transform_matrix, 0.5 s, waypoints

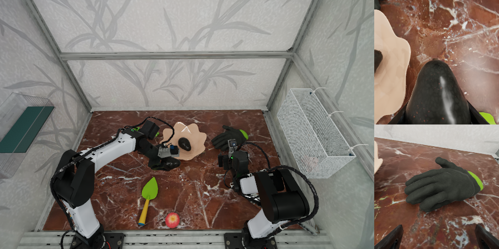R 380 -272 65, 89 -1 -45, 5 -99 13, 94. L 299 31 109, -7 -59 -80, -100 9 3, 59. Camera -123 -59 886, 64 0 -76, 0 -100 -1
right matrix: 0.444 0.054 0.894 0.380 0.144 -0.990 -0.011 -0.272 0.884 0.133 -0.447 0.065; gripper: 0.094
left matrix: -0.053 -0.996 -0.072 0.299 -0.802 0.085 -0.591 0.031 0.595 0.026 -0.803 0.109; gripper: 0.059

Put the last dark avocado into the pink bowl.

right matrix: 0.443 0.054 0.895 0.380 0.143 -0.990 -0.012 -0.272 0.885 0.133 -0.446 0.065
left matrix: -0.063 -0.994 -0.093 0.336 -0.662 0.112 -0.741 0.045 0.747 0.015 -0.665 0.133; gripper: 0.038
